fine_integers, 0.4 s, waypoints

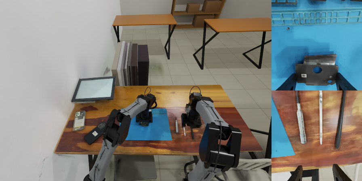R 316 -289 99, 1 2 -100, -13 -99 -2, 50. L 392 -25 17, 1 0 -100, -3 -100 0, 66. Camera -67 5 823, 69 3 -72, 2 -100 -3
31632,-28859,9854,-31174,2108,-111,5029,39201,-2476,1655,31397,-434,115,6577

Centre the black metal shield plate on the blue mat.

31633,-28859,9831,-31174,2109,-110,5041,38853,-2789,1280,31404,-419,10,2548
